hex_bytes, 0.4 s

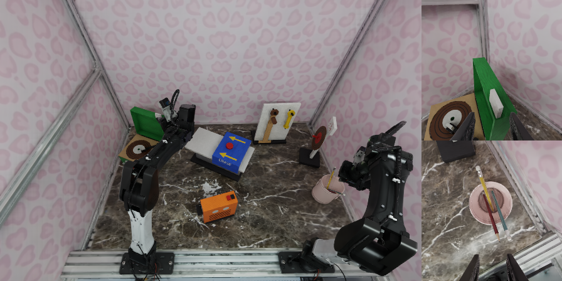R 511 660 345, 14 97 22, 84 0 -54, 31. L -221 617 644, -72 23 66, 68 2 73, 40. Camera 887, 0 77 64, 100 0 0

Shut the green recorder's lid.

800800800800800800AD07F67EC92A8128067E78E4
